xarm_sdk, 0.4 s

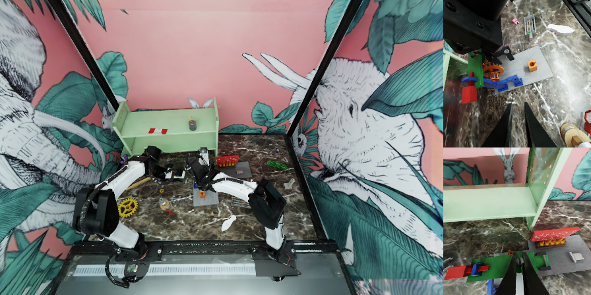R 389 21 162, 87 -1 -49, -1 -100 0, 7. L 302 147 130, 8 -70 -71, -96 14 -24, 17. Camera -106 -46 891, 63 -2 -77, -1 -100 2
right.set_servo_cartesian([388.5, 20.8, 162.4, 179.4, -60.7, 0.2])
right.set_gripper_position(68)
left.set_servo_cartesian([302.4, 146.7, 130.3, -160.9, -41.4, -111.4])
left.set_gripper_position(155)

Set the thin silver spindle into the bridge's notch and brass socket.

right.set_servo_cartesian([387.0, 21.9, 169.0, 180.8, -60.8, -0.6])
right.set_gripper_position(1)
left.set_servo_cartesian([302.5, 146.9, 130.0, -161.0, -41.4, -111.4])
left.set_gripper_position(143)
